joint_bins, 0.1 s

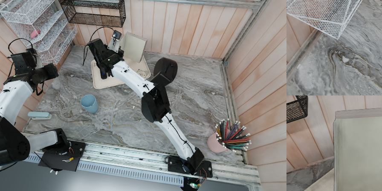R joints 53 146 146 -29 57 40, 491 113 241, 95 -12 -29, -20 -95 -26, 6. L joints 23 64 47 -20 -1 -5, 322 445 196, 72 33 -61, 45 -89 5, 65. Camera -109 -102 760, 53 7 -85, 14 -99 0

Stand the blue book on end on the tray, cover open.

128 128 128 128 128 128 0 128 128 128 128 128 128 172
